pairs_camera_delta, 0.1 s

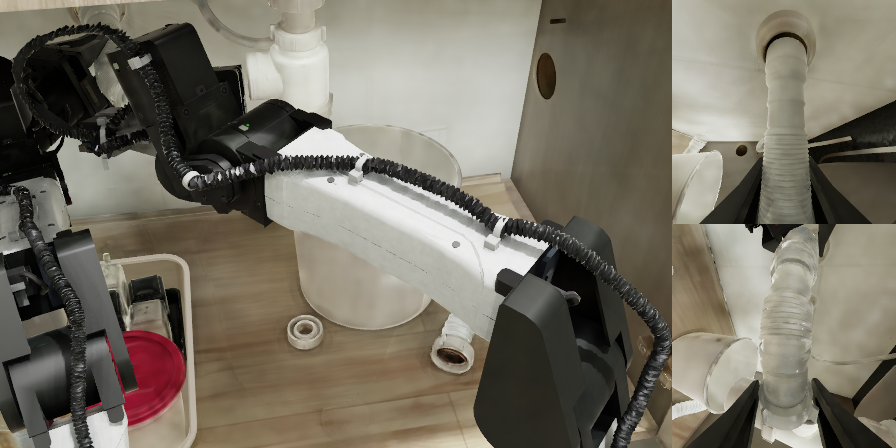R -117 -118 726, -4 -39 92, -8 -92 -39, 52. L -265 -202 851, 43 -71 55, -22 -68 -70, 41. Camera 772, 0 -76 -65

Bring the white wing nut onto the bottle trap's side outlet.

R: position x=-3 y=-9 z=-21 rotation rx=+1.6 ry=-3.4 rz=+1.7 grip=-38 | L: position x=+7 y=-2 z=+4 rotation rx=-0.5 ry=-1.6 rz=-2.0 grip=-41
